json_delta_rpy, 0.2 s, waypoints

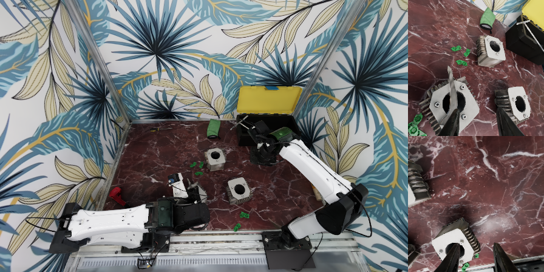R 281 -190 213, 24 -5 -97, -19 -98 1, 39. L 156 106 211, 79 -21 -57, 11 -87 47, 40. Camera -102 69 880, 62 -2 -78, -2 -100 1

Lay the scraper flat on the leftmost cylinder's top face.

{"right": {"rotation": {"roll": 0.0, "pitch": -0.1, "yaw": 0.0}, "grip": 0.43}, "left": {"position": {"x": 0.0, "y": -2.3, "z": 5.2}, "rotation": {"roll": -0.7, "pitch": -0.2, "yaw": -0.1}}}
